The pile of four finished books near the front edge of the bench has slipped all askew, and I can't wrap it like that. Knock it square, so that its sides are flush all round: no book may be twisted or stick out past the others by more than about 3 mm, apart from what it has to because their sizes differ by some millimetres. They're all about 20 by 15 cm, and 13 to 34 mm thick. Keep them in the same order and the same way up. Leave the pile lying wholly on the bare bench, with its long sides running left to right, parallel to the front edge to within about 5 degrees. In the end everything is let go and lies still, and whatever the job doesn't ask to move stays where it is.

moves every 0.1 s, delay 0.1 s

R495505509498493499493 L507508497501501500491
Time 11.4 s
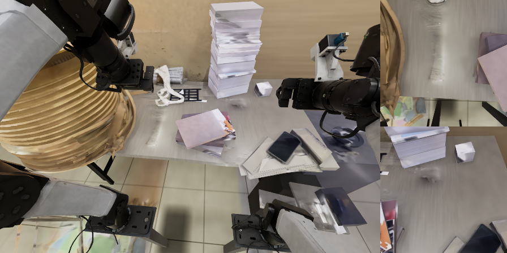C547 R571563338508555583599502490095 L460562347503587549600501492095

R490511517496486498493 L514517493503503500491
R485515525494479497488 L519523491505504499486
R481513528495475497492 L520521493507503498490
R478507528498473496488 L520517497510502498486
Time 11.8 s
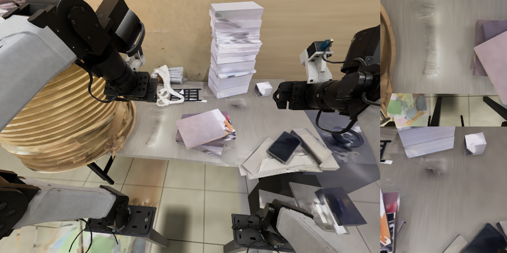C547 R570571345497564577600502502080 L464570342506588547599501486078

R475503526500472495492 L521517500510502497490
R473501525501472494489 L522518500510502497486
R473504526500471494493 L521517500510501497490
R474507526500472494489 L522517500510501497486
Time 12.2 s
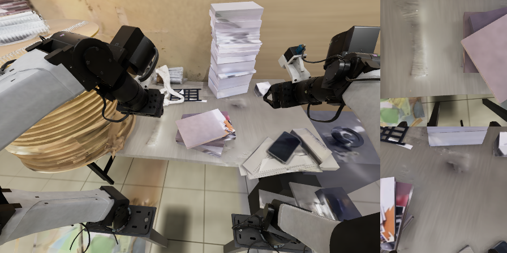C547 R564576353481568571596499527066 L471579338510586550598501481060

R474509525499472495492 L522517499510501497490
R473510523499472495488 L521517500510500497485
R472510522499472495492 L522517499510500496490
R471512521499472494488 L522517499510500496486
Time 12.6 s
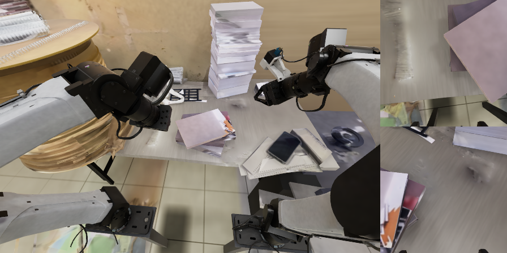C547 R559582362468572561587496550052 L477587335513583554597501476041

R471513520499472494492 L522517499510500495490
R470515520499472494489 L522516499510500495486
R470516519499472495492 L522516499510500495490
R469517518499472495488 L523516499510501495486
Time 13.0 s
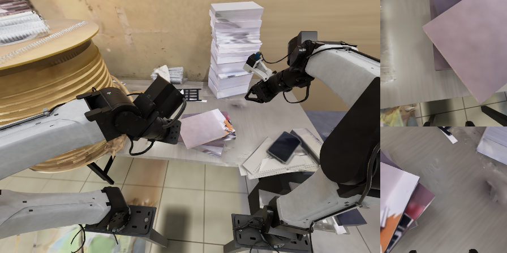C547 R551588370459577550571492570037 L484596331517581557596501471023

R469518517498472495492 L523516499510501495490
R468518517499473495489 L523516499510501494489
R468519516499473495492 L524517498510500494493
R467521514499473495488 L520513500509499495491
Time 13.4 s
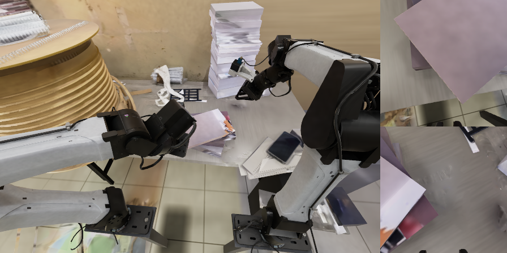C547 R543595378454580538550489586022 L490603328522577560594500466005

R467522514498473494492 L516509502507499496500
R469523512498475494490 L510501505506498496500
R473521509498477495493 L506497506505498497500
R479519504498481495500 L503497505504498498500
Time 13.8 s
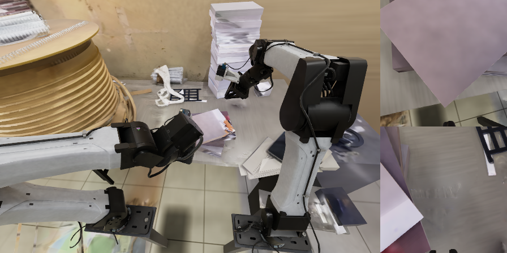C547 R534601385451583527527486595008 L494606327524574563594498466000

R488513499498487496500 L501499503503498499500
R489511498498489497493 L500500503503498500500
R490510498497491497493 L500500502503498500500
R489511501497491497500
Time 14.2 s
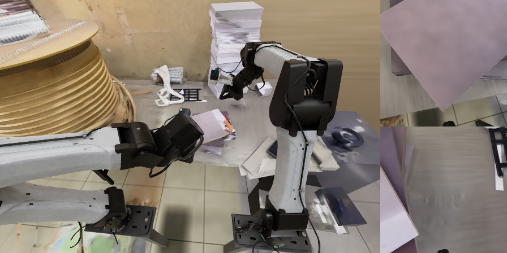C547 R531604388451584522516483597000 L494606328524573564594498466000

R489513499497492498500
R490512497496492498500
R491511496496493498500
R491510498497493498500
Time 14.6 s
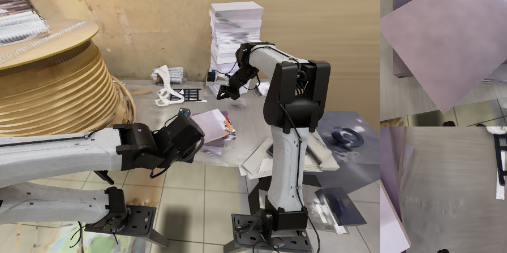C547 R528606390451585520509482598000 L494605328524572566595498468000

R491511497496493498500
R493509495496495499500
R495508494496496499500
R497506492496497499500
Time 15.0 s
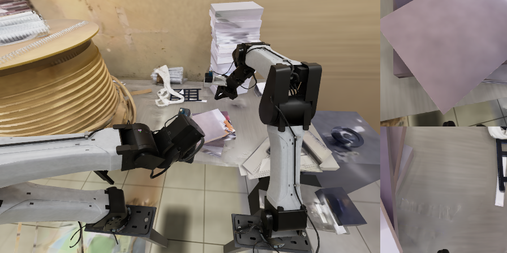C547 R527607391452586519505481598000 L494605328524572566595498468000

R497506493496498499500
R497506493496498500500
R497506493496498500500
R497505494496498500500
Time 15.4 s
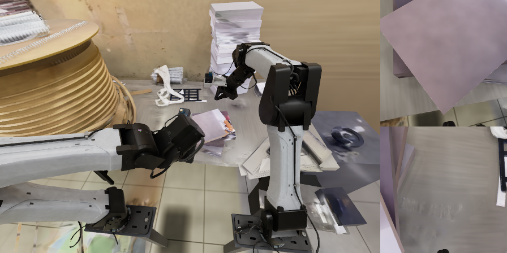C547 R527608390452586517504482598000 L494605328524572566595498468000

R497504496497499500500
R498502498
hold
hold
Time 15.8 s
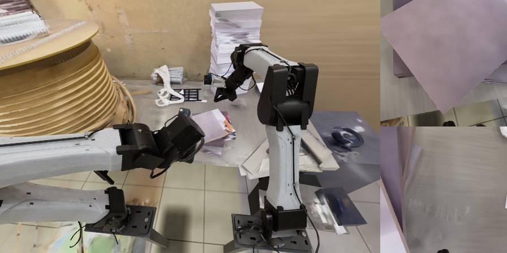C547 R526609389452587514503485599000 L494605328524572566595498468000

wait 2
R497508503501495499500 L507508493498497500500
R493517506502490497500 L514514486497494501500
R491526507502487496500 L516521486496492501500
R492532504501485494500 L514519493497489499500
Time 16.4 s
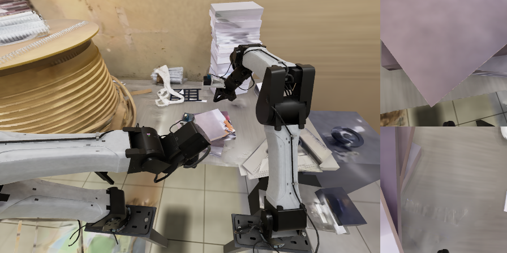C547 R524612391452587513496483599000 L498612323521575562595501468000

R495532500501485493500 L512518503499488497500
R498530500501485493500 L514520507501490496500
R501524499501487493500 L514518512502493495500
R502521499501489493500 L511516514502495495500
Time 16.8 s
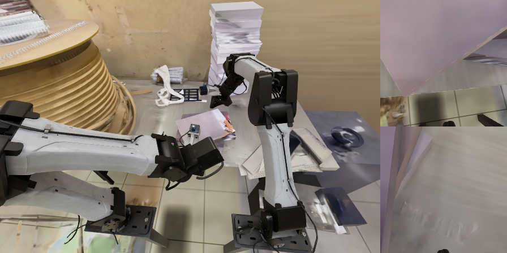C547 R522622391455589506481484597000 L501621323514578561597502476000

R504517495500492493500 L505511519502497496500
R506514492499494493500 L502508524502499496500
R508510491499496494500 L500503525502502497500
R510510488498498496500 L500501522501506498500
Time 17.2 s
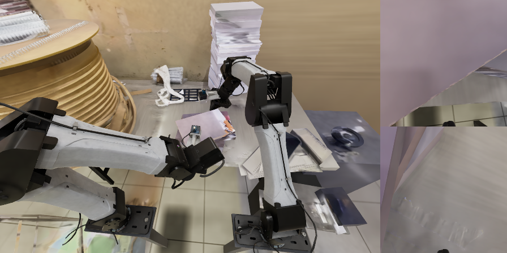C547 R523626390459591503474485595000 L501625329515576563598499479000

R513506488499501497500 L500499518501511499500
R516499491501504498500 L499497517501514499500
R500500500500500500500 L500500500500500500500
L500500500500500500500
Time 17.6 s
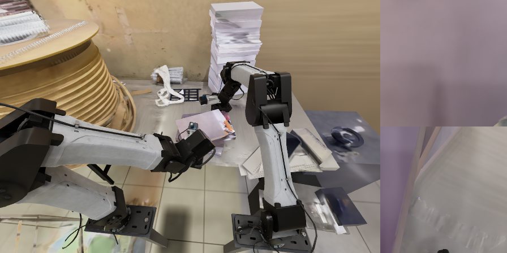C547 R524629387460592501474488596000 L499627333518577561596500472000

R498501501
R501503498 L498498504
R501504496 L499497504
R501503497 L499497504
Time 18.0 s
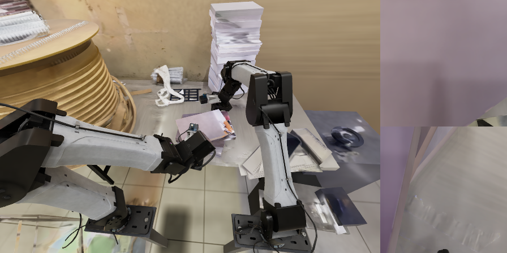C547 R524629388460592501474488596000 L500627331518577561596500472000

R501502499 L499497504
L499497504
L499497504
L500497503
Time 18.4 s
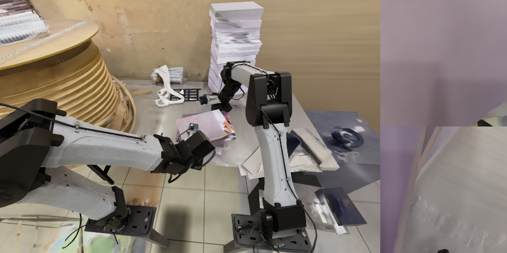C547 R524629387460592500474489596000 L499627332518577561596500473000

L501497502
L501497502
L501498502
L501498501
hold
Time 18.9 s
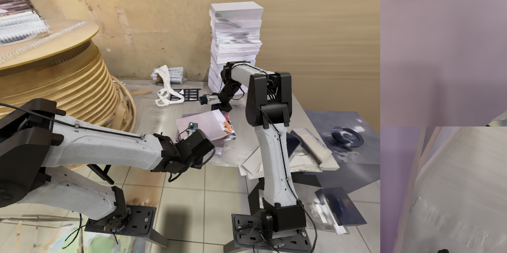C547 R524629388460592500474489596000 L500627332518577562596499473000

hold
hold
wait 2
R502496499501500498500 L500498502501502500500
R505492498501499496500 L500495505502503499500
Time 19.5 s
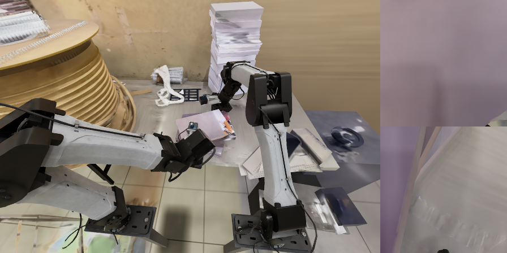C547 R524629388460592500474489596000 L500627332518577562596500473000

R508491497501499495500 L500493508502505498500
R510489495502500494500 L501491510502506497500
R511490494502501495500 L502492510502507496500
R512489492502502495500 L503494509501508496500
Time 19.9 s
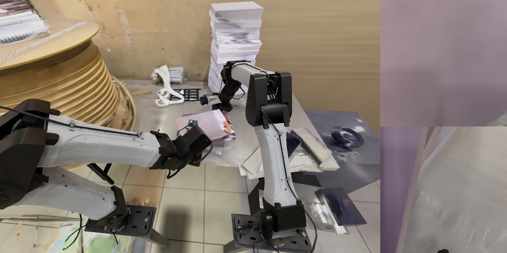C547 R525630387464593500473489596000 L498625335519576562595501469000

R513488489502503495500 L502496509501510496500
R513488488502504495500 L501497509501511496500
R513489487502505496500 L500497509502511496500
R514490486502507497500 L501496509502512496500
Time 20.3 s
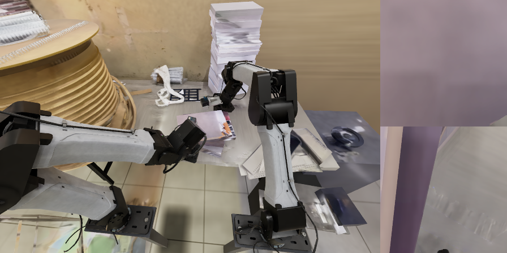C547 R527629386467594503473487596000 L496625338523577560593502463000

R515492484501508497500 L502496509502512496500
R515493483501509497500 L502496509502512496500
R514494482501509498500 L502496508502512496500
R513495480500509498500 L501495509503512495500
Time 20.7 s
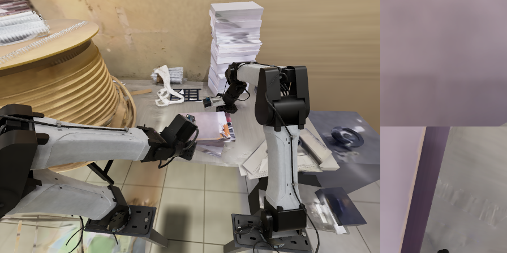C547 R531628384468594510480483596000 L494625340527578556589502454000

R513497478499510498500 L501494510504511495500
R512498476499510498500 L502493510504511495500
R511500474498511498500 L503492509504511494500
R510501472497511498500 L503492509504511494500
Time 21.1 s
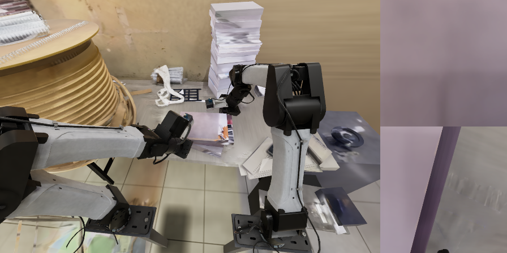C547 R534626381469594516488479597000 L492626342531579553585502447000

R508502472496511498500 L504492508505510494500
R508504472496511498500 L504492508505510494500
R507505471496510498500 L505492507505510494500
R506505469495510499500 L504491508505509494500
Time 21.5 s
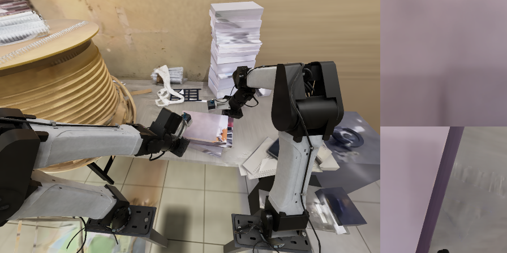C547 R536625378471593523497475597000 L490626343535579550581501441000

R505506472494507499500 L506491506505507494500
R504507472493506499500 L506491506505507494500
R503508470492506499500 L506491506505506494500
R503508468492506499500 L505491507505506494500
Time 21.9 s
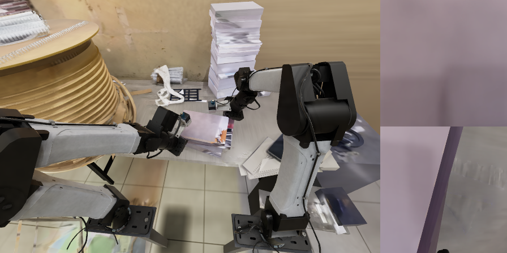C547 R536625377472592527503472596000 L489626344538579548577501437000

R503509466491506499500 L505491506505505494500
R502509464490506499500 L505491506505505494500
R502510463490506499500 L504491506505505494500
R501510465489504499500 L505492505505504494500
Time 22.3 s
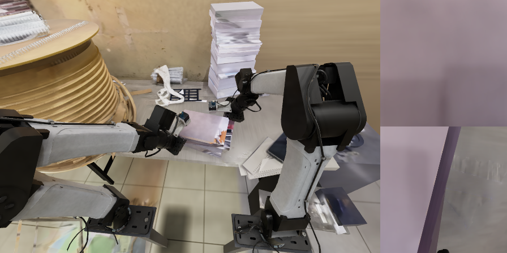C547 R537624375473591531508470595000 L488626345540579547575501434000

R500511467489503499500 L506492505505503495500
R500511469488502499500 L507492504505503495500
R500511469488501499500 L507492504505502494500
R499511469488501499500 L507492504504502494500
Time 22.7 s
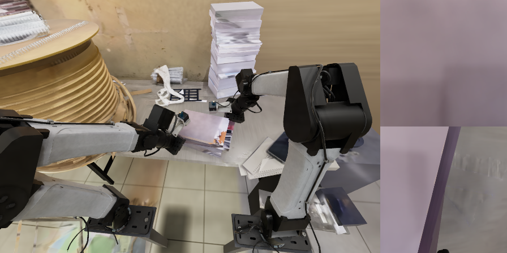C547 R537624374473591531509470595000 L488626345540579547575501433000

R500511469489501499500 L507492504504502494500
R499511470489501499500 L507492504504502495500
R499511472489500499500 L507492504504501496500
R498512477489499499500 L506493504503501497500
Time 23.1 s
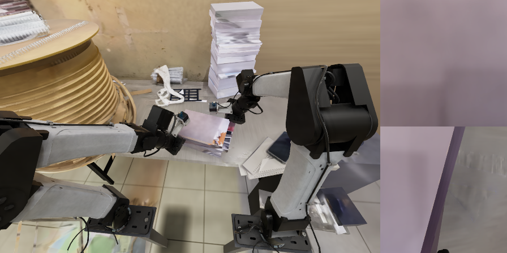C547 R538624372475591532511470595000 L488626345542577547574500433000

R498512478489499499500 L505493504503501497500
R498512478490499500500 L505494504503501497500
R498512478490499500500 L505494504503501498500
R497512479490499500500 L504494504
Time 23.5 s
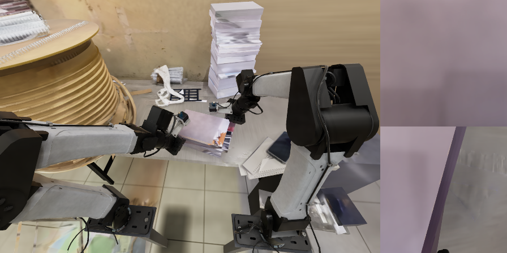C547 R538624372475592532511470595000 L489625345544577547574500432000

R497512479490498500500 L503495504
R497512479490498500500 L502495505
R497512479490498500500 L502495504
R497512479490498500500 L502495504
R497512479490498500500 L503495504
R497512479490498500500 L502495504
R497512479490498500500 L502495504
R497512479490498500500 L501495504
R497512479490498500500 L502495504
R497512479490498500500 L502495504
R497512480490498500500 L502496504
R497512480490498500500 L501496503
